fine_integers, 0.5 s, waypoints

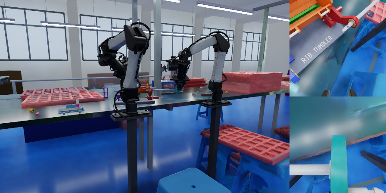R 142 -99 110, 37 -11 -92, -28 -96 1, 10. L 208 243 189, 16 -72 -67, -86 -44 26, 19. Camera -882 649 288, 89 -42 -18, -43 -90 0
14247,-9935,10985,29913,-4224,6031,1035,20752,24310,18886,21307,-11516,7025,1939

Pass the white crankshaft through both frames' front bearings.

15014,-7014,11066,30376,-4431,6081,0,20746,24319,18885,21307,-11538,7021,2044
